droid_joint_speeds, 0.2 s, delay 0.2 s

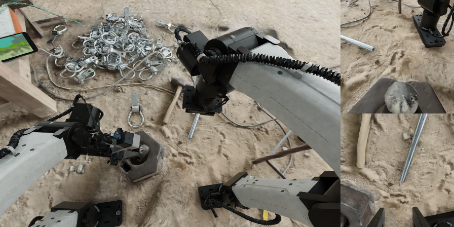R joints 24 85 80 -79 5 38, 254 -135 185, 12 -4 -99, -26 -97 1, 31. L joints -10 75 37 -49 64 86, 161 48 127, -14 -89 -44, -99 14 2, 19. Camera 57 0 570, 45 -12 -89, -14 -99 6

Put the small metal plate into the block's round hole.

[0.00, 0.00, 0.00, 0.00, 0.00, 0.00, 0.66, 0.00, 0.08, -0.08, 0.15, 0.00, 0.01, 0.96]
